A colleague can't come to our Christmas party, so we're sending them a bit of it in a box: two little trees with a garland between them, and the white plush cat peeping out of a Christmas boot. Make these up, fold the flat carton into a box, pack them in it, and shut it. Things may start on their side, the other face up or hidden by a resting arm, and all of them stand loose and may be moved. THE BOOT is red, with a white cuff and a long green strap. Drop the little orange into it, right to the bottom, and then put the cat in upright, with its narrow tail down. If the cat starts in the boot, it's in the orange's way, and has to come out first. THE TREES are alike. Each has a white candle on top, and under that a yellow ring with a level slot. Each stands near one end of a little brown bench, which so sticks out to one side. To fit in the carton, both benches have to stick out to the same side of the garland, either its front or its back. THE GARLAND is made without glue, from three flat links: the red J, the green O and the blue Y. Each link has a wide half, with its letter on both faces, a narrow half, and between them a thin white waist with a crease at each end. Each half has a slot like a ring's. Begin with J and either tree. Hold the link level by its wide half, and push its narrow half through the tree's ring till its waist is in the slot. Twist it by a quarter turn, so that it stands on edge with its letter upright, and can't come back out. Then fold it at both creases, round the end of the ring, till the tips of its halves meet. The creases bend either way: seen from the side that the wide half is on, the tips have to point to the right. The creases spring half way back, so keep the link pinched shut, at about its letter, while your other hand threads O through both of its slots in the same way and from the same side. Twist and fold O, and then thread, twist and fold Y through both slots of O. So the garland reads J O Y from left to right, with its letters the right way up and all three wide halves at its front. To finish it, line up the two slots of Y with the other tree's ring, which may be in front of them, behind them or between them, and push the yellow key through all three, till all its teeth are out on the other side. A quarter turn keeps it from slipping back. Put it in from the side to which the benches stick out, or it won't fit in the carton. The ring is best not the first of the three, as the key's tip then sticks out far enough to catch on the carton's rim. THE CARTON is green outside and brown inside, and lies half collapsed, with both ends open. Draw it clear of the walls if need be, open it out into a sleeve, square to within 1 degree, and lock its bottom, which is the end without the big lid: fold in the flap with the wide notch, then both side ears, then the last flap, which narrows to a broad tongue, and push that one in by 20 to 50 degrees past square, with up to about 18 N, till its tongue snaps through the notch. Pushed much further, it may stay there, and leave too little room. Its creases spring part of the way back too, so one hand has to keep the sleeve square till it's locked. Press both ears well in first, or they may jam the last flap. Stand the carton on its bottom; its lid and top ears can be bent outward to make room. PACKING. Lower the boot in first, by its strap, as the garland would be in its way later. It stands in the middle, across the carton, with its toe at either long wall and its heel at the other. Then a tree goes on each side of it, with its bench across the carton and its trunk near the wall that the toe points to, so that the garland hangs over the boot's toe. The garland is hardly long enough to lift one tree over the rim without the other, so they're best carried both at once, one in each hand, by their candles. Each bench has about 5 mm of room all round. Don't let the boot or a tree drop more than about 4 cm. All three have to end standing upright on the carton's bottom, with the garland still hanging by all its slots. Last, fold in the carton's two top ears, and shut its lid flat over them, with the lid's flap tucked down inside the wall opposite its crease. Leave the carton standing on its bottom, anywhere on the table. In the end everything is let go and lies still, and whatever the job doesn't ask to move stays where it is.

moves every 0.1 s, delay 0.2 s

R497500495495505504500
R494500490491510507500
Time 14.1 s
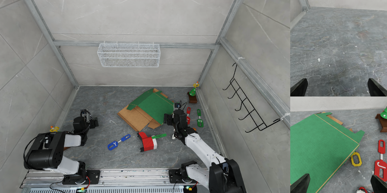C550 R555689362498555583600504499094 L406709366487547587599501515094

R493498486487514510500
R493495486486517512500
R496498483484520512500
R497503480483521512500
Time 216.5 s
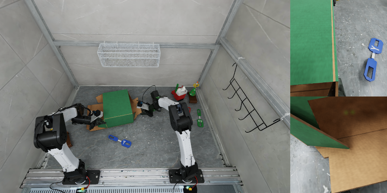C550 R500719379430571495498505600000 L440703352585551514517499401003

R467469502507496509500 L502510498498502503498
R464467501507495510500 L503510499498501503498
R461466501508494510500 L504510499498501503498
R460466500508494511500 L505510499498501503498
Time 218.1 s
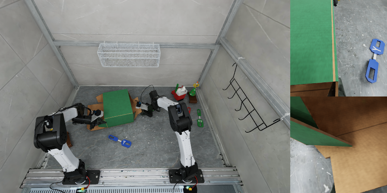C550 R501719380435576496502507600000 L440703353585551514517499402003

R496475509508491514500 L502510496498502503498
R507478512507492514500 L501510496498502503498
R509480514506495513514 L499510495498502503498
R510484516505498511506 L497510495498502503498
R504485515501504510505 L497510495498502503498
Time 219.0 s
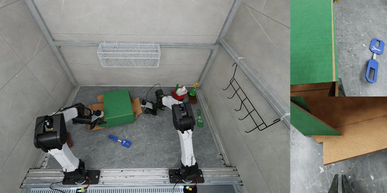C550 R508718383429571497504508600007 L441703352585551514516500401003

R491478516496515510500 L497510496496501503498
R491474518495518510505 L497510496496501503498
R490472521494520510505 L497510496496500503498
R490472522494522510507 L497510496496500503498
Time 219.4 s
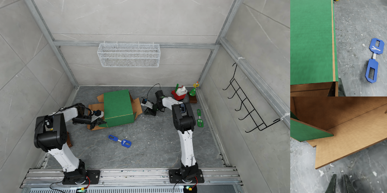C550 R508718383428570501519519596012 L441703352585551514515500401003

R490472522493523509505 L497510496496500503498
R491474522493524508508 L497510496496500503498
R491474524493524508505 L497510496496500503498
R491474523495522507508 L497510496496500503498
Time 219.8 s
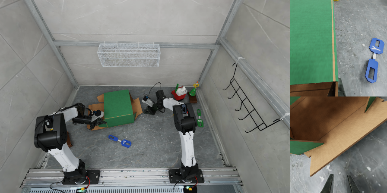C550 R507716385427568509540532586021 L441703352585551514515500401003

R489475522496519507505 L497510496496500503498
R489475520497518507500 L497510496496500503498
R489476520498517507500 L497510496496500503498
R490476519498516507505 L497510496496500503498
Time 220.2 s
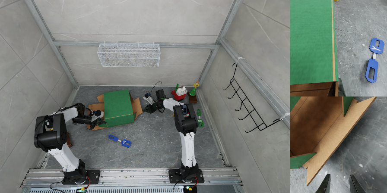C550 R507714388429568516556542571029 L441703352585551514515500401003

R490475521499516506505 L497510496496500502498
R490474521499515506500 L497510496496500502498
R489473521499515506500 L497510496496500502498
R488471524499518507505 L497510496496500503498
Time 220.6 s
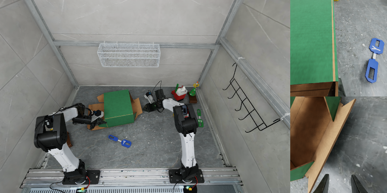C550 R507714390431570521567549556033 L441703352585551514515500401003

R487468529498520507505 L497510496496500503498
R485465533499520507508 L497510496496500503498
R485464535500519507505 L497510496496500503498
R485469533500516507507 L497510496496500503498
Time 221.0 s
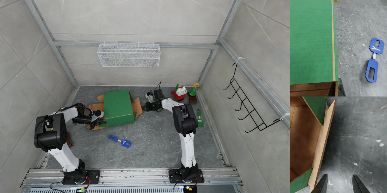C550 R506712393435572525575555537040 L441703352585551514515500401003

R485477529499513506505 L497510496496500502498
R484485529500509505500 L497510496496500502498
R484492530501506504500 L497510496496500502498
R482499536501503503500 L497510496496500503498
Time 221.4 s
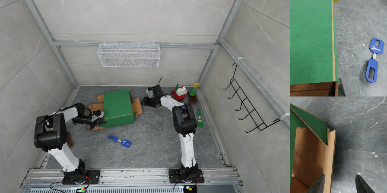C550 R504705400437571533578558524047 L441703352585551514515500401003

R480500538502502503500 L497510496496500503498
R479497538503500503500 L497510496496500503498
R481501529503500502500 L497510496496500503498
R482504523503499502500 L497510496496500503498
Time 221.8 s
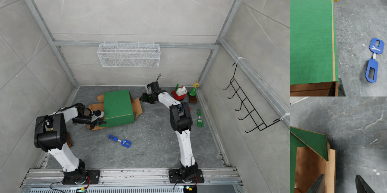C550 R500706409438571534578559520047 L441703352585551514515500401003

R484507518503499502500 L497510496496500502498
R486506514503499502500 L497509496496500502498
R487505512504499503500 L497510496496500502498
R487502511505499503500 L497510496496500503498
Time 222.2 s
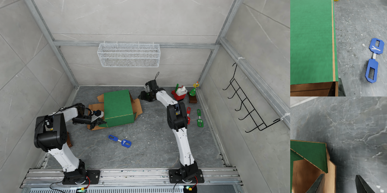C550 R498709413439572533579558519047 L441703352585551514515500401003

R487502512505499503500 L497510496496500503498
R486504512506499503500 L497510496496500503499
R486506513506499503500 L497510496496500503498
R486504513507499504500 L497510496496500503498
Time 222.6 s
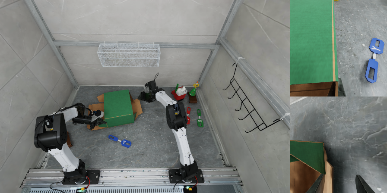C550 R498711413439573532579558518047 L441703352585551514515500401003

R487502513507499504500 L497510496496500502498
R488500513507499504500 L497509497496500502498
R489501512506498504500 L497510496496500503498
R489501511506498503500 L497510496496500503498
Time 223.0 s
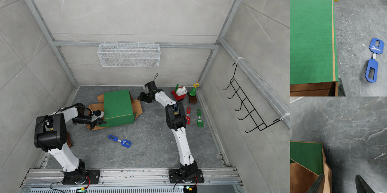C550 R497711413439572533579558518047 L441703352585551513515501401003

R489501511505498503500 L497510496496500503498
R489500511506498503500 L497510496496500503498
R489499511506498503500 L497510496496500502498
R489497511506498504500 L497509497496500502498
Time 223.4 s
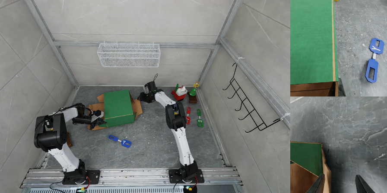C550 R497712413439572533579558518047 L441703352585551513515500401003

R489497511506498504500 L497510496496500503498
R489497511506498504500 L497510496496500503498
R489497511506498504500 L497510496496500503498
R489497511506498504500 L497510496496500503498
R490497510506498503500 L497510496496500503498
R491494509505499503500 L497510496496500502499
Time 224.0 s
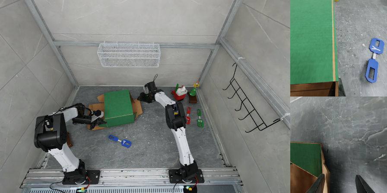C550 R497713414439572533579558519047 L441703352585551513515500401003

R493492506504499503500 L497509496496500502499
R495491505504499502500 L497509496496500502498
R496492505503499502500 L497510496496500503498
R496492504503499502500 L497510496496500503498
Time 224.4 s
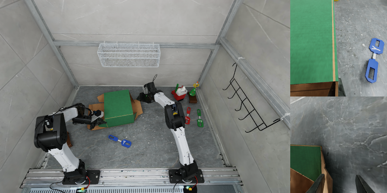C550 R495714415438571534578559520047 L441703352585551513515501401003

R496492504503499502500 L497510496496500503499
R496493503502499502500 L497510496496500503499
R496493503 L497510497496500503499
R496494503 L497510496496500502498
R497494503 L497510496496500502498
R497494503 L497510496496500503499
R497495503 L497510496496500503499
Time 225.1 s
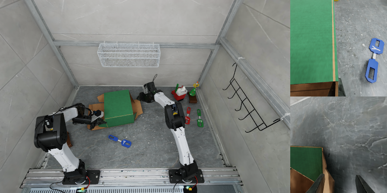C550 R495713415438570535578559521047 L441703352585551513515501401003

R490494499502500502500 L498510497496500503499
R484495495 L498510498496500502498
R478495492502501501500 L499510498496500502498
R476496489501502501500 L500510499495500502499
R479492491502504500500 L500510499495500503499
R483488494502504501500 L501510500495500503498
R482484494503503501500 L501510500495500503499
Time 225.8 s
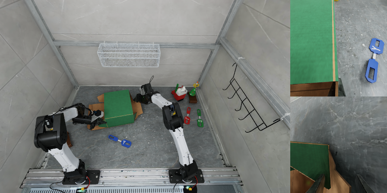C550 R488715412438570534578559520047 L441703352585551513515500401003

R480480493503501502500 L501510500495500502499
R482480493503500502500 L501510499496500502499
R481479492503499502500 L500510499496500503499
R478478491503498503500 L500510499496501503499
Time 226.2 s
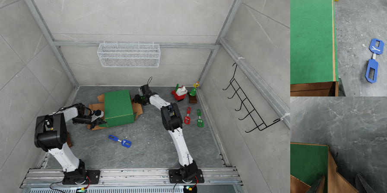C550 R487716412440571537580558517047 L441703353585551513516499401003

R476477490503498503500 L500510499496501503499
R473476488503498503500 L501510499497501503499
R470475487503497503500 L501510499497501503498
R468475485502496504500 L501510498497501503499
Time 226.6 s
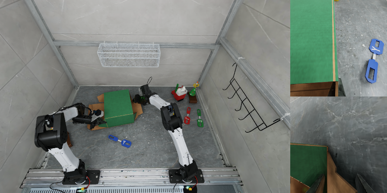C550 R487716412442572538581557516047 L441703353585551513516499401003

R467475485502496505500 L501510498497501503499
R467475485502495505500 L501510498497501503498
R467475485502495505500 L501510498497501503499
R467475484502494505500 L501510498497501503499
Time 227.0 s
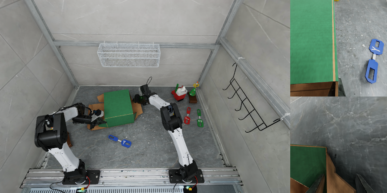C550 R487716412444572540582556515047 L441703353585551513516498401003

R467474484502494506500 L501510498497501503499
R467475484502494506500 L501510498497501503499
R467474484502494506500 L501510498497501503499
R466474484502494506500 L501510498497501503499
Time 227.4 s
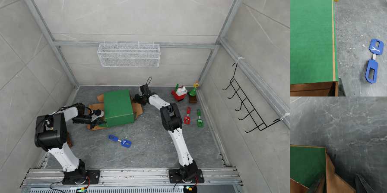C550 R487716413444573540582555514047 L441703353585551513516498401003

R467474484502494506500 L501510498498501503498
R467475484502494506500 L501510498498501503499
R466475484502494506500 L501510498497501503499
R465473483502493507500 L501510498497501503499
R463472482502491508500 L501510498497501503499
R461471480502490508500 L501510498497501503499
R459470479501489509500 L501510498497501503499
R457469478501487510500 L501510498497501503499
R456468477501486510500 L501510498497501503499
R456470476501486511500 L501510498498501503499
R457472475500486511500 L501510498498501503499
R458474475500486510500 L501510498498501503499
R459474475500486510500 L501510498498501503499
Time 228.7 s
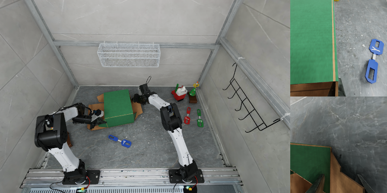C550 R485714412442572539581556517048 L441703353585551513516498401003

R459474475500486510500 L501510498498501503499
R459475476500487510500 L501510498498501503499
R459475476500487510500 L501510498498501503499
R459474476500487510500 L501510498498501503499
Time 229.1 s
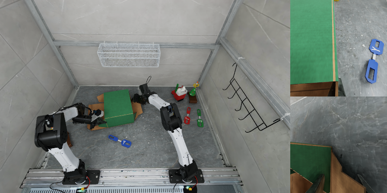C550 R485714412442571539581557517048 L441703353585551513516498401003

R459474476500487510500 L501510498498501503499
R459475476500487510500 L501510498497501503498
R460475476500487510500 L501510498497501503499
R460475476500487510500 L501510498498501503498
R460475476500487510500 L501510497500501503499
R460475476500487510500 L501511496502501504499
R460475476500487510500 L501511494505501505498
R460476477500488510500 L502511493507501505499
R462477477500488509500 L502511494505501505499
R462477477500488509500 L501510496502501504499
R463478477500488509500 L501510497500502504499
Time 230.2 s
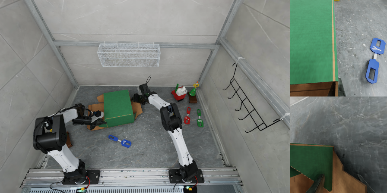C550 R484713412440571538580557518048 L441703352585551517517504402003

R463478477500489508500 L501510498500502503499
R463478477500489508500 L501510498500502503498
R463478477500489508500 L501510498500502503499
R463478477500488508500 L501510498500502504499
R463478477500488508500 L501510498500502504499
R463478477500489509500 L501510497500502504499
R463479477500489508500 L501510498500502503498
R463479477500489508500 L501510498500502503498
R463479477500488508500 L501510498500502503498
R462477476500488509500 L501510498500502504499
R460476475500488509500 L501510498500502504498
R459475474500488509494 L501510498500502504499
R458474472500487509494 L501510498500502503499
R457474471500487509493 L501510498500502503498
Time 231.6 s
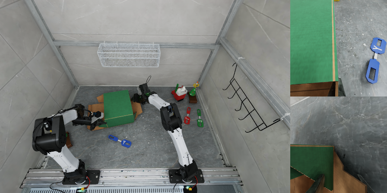C550 R484713412440571538580558518046 L441703352584551517517505402003

R456473470500486509500 L501510498500502503498
R455473469499486509495 L501510498500502504498
R454473468499486509500 L501510498500502504498
R454473468499486509500 L501510498500502504498
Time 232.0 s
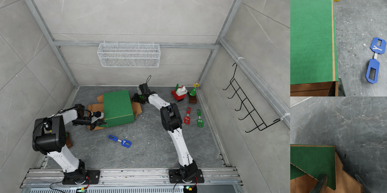C550 R484712412440570538579558519039 L441703352584551517517505402003

R455474468499486509500 L501510498500501503498
R455474468499486509500 L501510498500501503498
R455474468499486509500 L501510498500502504498
R455474468499486509500 L501510498500502504498
R455474468499486509500 L501510498500502504498
R455474468499486509500 L501510498500502503498
R455474468499486509500 L501510498500502503498
R455474468499486509500 L501510498500501503498
R455474468499486509500 L501510498500502504498
R454473468500486509500 L501511498499502504499
R453471468500486509500 L501510498500502504498
R452469468500486509500 L501510498500502503498
R451467468500486509500 L501510498500502503498
R450465468501486510494 L501510498500502504498
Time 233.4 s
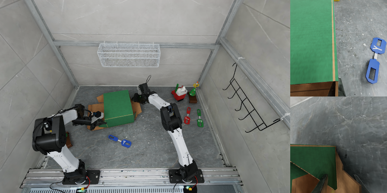C550 R484712412440570538579558519037 L441703352584551517517505402003

R450465468501486510494 L501510498500502504498
R452466469501486509495 L501510498500502504498
R452467469501487509500 L501510498500502503498
R452467469501487509500 L501510498500502503498
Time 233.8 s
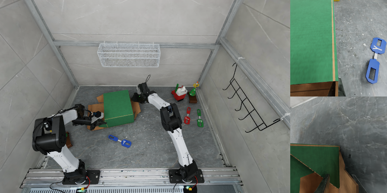C550 R482710412439570538579558519031 L441703352584551517517505402003

R456471470500487509500 L501510498500502503498
R459473471500488508500 L501510498500502504498
R462475473500488508500 L501510498500502504498
R463476473500488508500 L501510498500502504498
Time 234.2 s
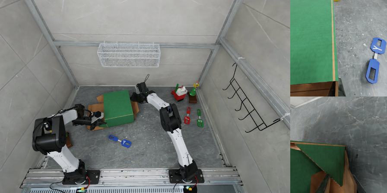C550 R480708411438569538578559521030 L441703352584551517517505402003

R463475473500488508500 L501510498500502503498
R463475473500488508500 L501510498500502503498
R463475473500488508500 L501510498500502504498
R463476473500488508500 L501510498500502504498
R463476473500488508500 L501510498500502504498
R463474472500488508500 L501510499498502503498
R464472471499489508500 L501510499496502503498
R464470470499489508492 L500510500495502502498
R465468470499489508492 L500510501494502502498
R466467469499489507492 L500510501493502502498
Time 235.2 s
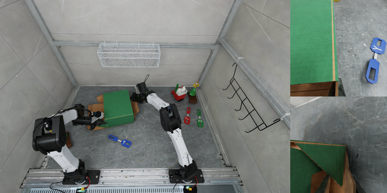C550 R480708410438569538578559521027 L441703352585551516517503401003

R467465469498489507500 L500510501493502502498
R468464469498489507493 L501510500495502502498
R469462469498489507495 L501510499497502503498
R468462469499489508500 L501510498498502503498
